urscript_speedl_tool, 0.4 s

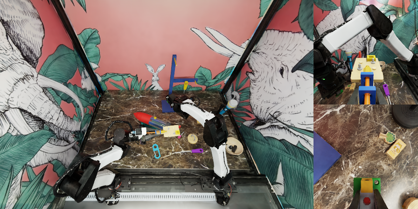R 211 773 529, 46 82 34, 68 -8 -73, 17. L 1 621 303, 98 -17 5, 10 29 -95, 20. Camera 886, 0 78 62, 100 0 0

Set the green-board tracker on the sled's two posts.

speedl(in_tool([0.000, 0.012, -0.109, 0.37, 0.05, -0.63]), a=5) # right
rq_move(254) # right
speedl(in_tool([0.000, 0.000, 0.000, 0.00, 0.00, 0.00]), a=5) # left
rq_move(255) # left
